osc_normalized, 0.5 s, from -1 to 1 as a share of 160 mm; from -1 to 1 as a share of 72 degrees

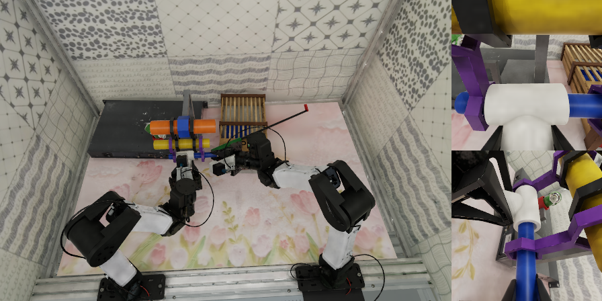R 379 33 150, 41 86 -30, 58 0 81, 19. L 361 133 127, 98 4 -18, 4 -100 -1, 41. Camera -138 5 928, 57 -1 -82, -5 -100 -2

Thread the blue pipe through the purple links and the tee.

[-0.003, 0.017, 0.001, -0.001, 0.000, -0.009, 1.00, -0.004, -0.015, 0.000, -0.002, 0.000, -0.010, 1.00]
